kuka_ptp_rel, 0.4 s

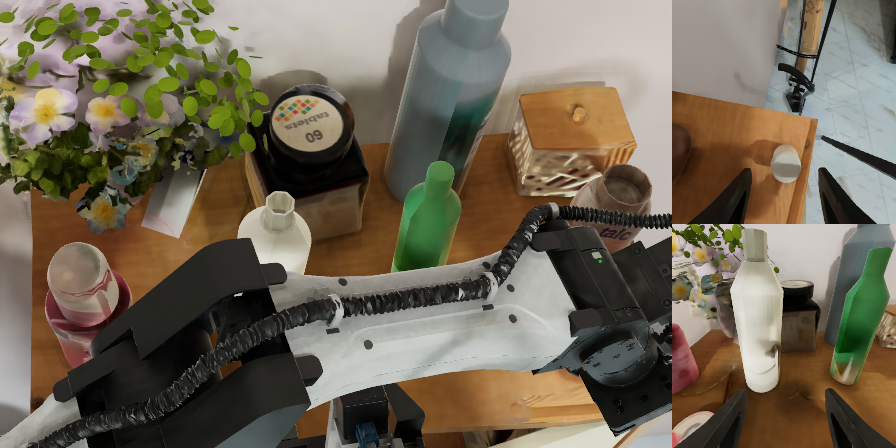R joints 65 129 36 87 37 3, 277 49 71, 88 47 -7, 47 -88 0, 64. L joints -53 150 131 -41 0 0, 376 -185 32, 30 -40 -86, -80 -60 0, 55. Camera -9 13 759, 51 9 -85, 29 -95 8

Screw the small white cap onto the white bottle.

R: PTP_REL {A1 0.00, A2 -0.08, A3 0.00, A4 -0.30, A5 0.00, A6 0.00}
R: GRIP(64.7)
L: PTP_REL {A1 0.04, A2 2.56, A3 2.96, A4 -0.31, A5 0.02, A6 0.04}
L: GRIP(54.5)
